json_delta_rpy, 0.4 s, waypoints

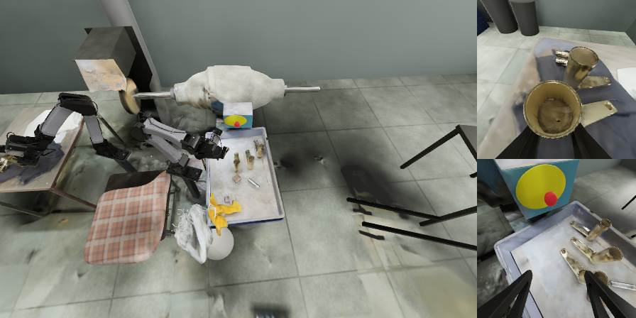R 127 -464 181, 76 -29 -59, -31 -95 7, 80. L -243 521 169, -35 76 -54, 89 45 5, 39. Camera -431 -720 1027, 51 14 -85, 27 -96 0

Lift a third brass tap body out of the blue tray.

{"right": {"position": {"x": -22.5, "y": -53.1, "z": -22.8}, "rotation": {"roll": 4.6, "pitch": -1.7, "yaw": -14.1}}, "left": {"position": {"x": 2.8, "y": 17.0, "z": 27.4}, "rotation": {"roll": 4.2, "pitch": 3.1, "yaw": -3.2}, "grip": 0.00}}
